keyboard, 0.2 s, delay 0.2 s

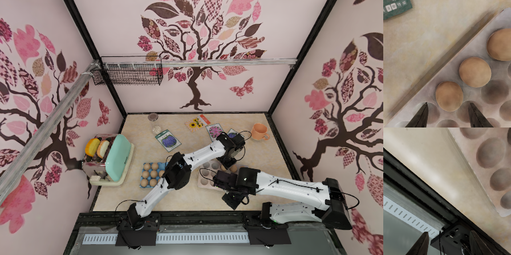R 179 764 200, 0 100 0, 71 0 70, 49. L 186 814 408, 17 98 11, 57 -1 -82, 50. Camera 888, -1 77 64, 100 1 0

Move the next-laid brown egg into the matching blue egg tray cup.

L> f5 x1
